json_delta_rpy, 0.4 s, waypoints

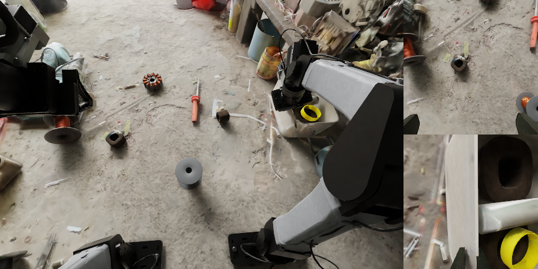R 412 -346 106, 30 -42 -86, -4 -90 43, 12. L 272 232 310, 48 -1 -88, 0 -100 1, 92. Camera 58 -2 550, 49 -6 -87, -7 -100 3

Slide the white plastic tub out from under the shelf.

{"right": {"position": {"x": 12.5, "y": -5.3, "z": 41.1}, "rotation": {"roll": -2.8, "pitch": -7.1, "yaw": -1.6}, "grip": 0.00}, "left": {"position": {"x": 0.0, "y": 0.0, "z": 0.1}}}
